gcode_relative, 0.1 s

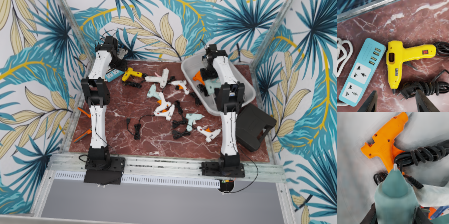R 529 -232 88, 22 2 -98, 26 -96 4, 40. L 576 298 107, 37 -11 -92, -30 -95 -1, 50. Camera -188 -31 951, 48 2 -88, 5 -100 0

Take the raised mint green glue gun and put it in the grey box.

T1 G91 G1 X0.1 Y-0.4 Z0.1 A0.0 B0.0 C0.0 S0.0
T2 G91 G1 X0.0 Y0.0 Z0.0 A0.0 B0.0 C0.0 S49.1
